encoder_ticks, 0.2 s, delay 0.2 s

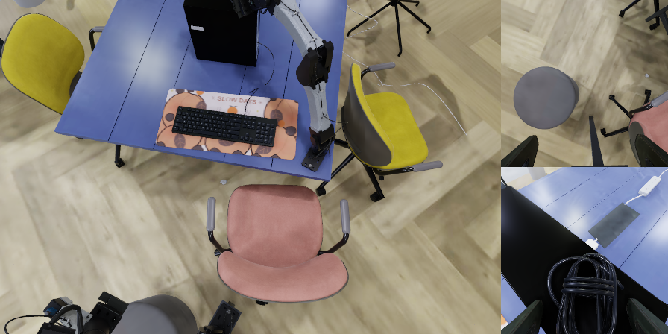R joints -25 121 135 -53 1 1, 512 -646 306, 70 -35 -63, -44 -90 0, 79. L joints 12 78 97 -83 5 12, 279 443 296, 46 0 -89, -2 -100 -1, 92. Camera 9 154 1074, 18 -30 -94, -86 -51 0
1759,3422,3582,1448,2057,2054,79,2181,2931,3156,1105,2109,2183,92

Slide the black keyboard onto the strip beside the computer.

1766,3326,3589,1315,2021,2016,81,2181,2931,3156,1105,2109,2183,92
